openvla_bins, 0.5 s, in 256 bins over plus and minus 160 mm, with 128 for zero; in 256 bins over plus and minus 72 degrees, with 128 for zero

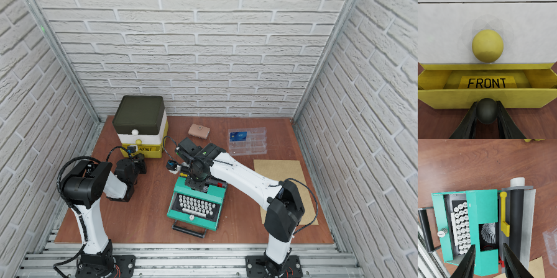R -55 162 818, -20 44 87, 29 -82 48, 36. L -340 88 1037, 2 -54 84, 100 3 0, 29. Camera 905, 1 -63 -78

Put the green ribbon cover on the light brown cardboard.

128 128 128 129 128 128 99 126 152 109 128 128 128 45
